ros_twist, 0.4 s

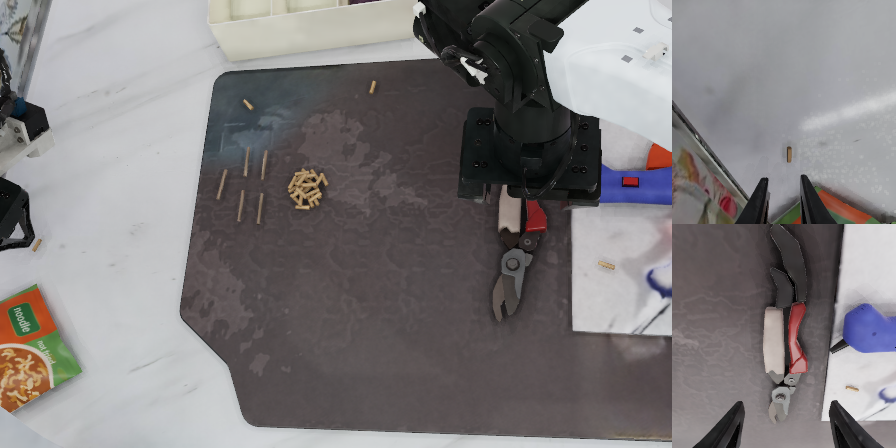R 314 -18 76, 1 1 -100, -8 -100 -1, 64. L 293 502 39, 1 1 -100, -38 -92 -1, 22. Camera 10 11 719, 39 20 -90, 7 -98 -18

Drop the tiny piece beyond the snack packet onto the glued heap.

right_twist: {linear: {x: 0.000, y: 0.000, z: 0.000}, angular: {x: 0.00, y: 0.00, z: 0.00}}
right_gripper: {position: 0.065}
left_twist: {linear: {x: 0.000, y: -0.006, z: -0.031}, angular: {x: 0.00, y: 0.00, z: 0.02}}
left_gripper: {position: 0.023}
